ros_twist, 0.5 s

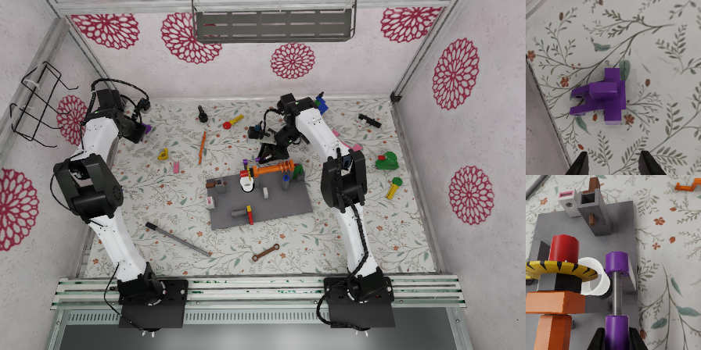R 404 -21 114, -26 68 -69, 96 18 -20, 14. L 541 434 88, 47 11 -88, -41 -85 -33, 37. Camera -42 -35 905, 44 1 -90, -1 -100 -2

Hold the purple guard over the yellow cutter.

right_twist: {linear: {x: 0.004, y: -0.031, z: 0.001}, angular: {x: -0.01, y: 0.01, z: 0.02}}
right_gripper: {position: 0.000}
left_twist: {linear: {x: 0.000, y: 0.000, z: 0.000}, angular: {x: 0.00, y: 0.00, z: 0.00}}
left_gripper: {position: 0.038}
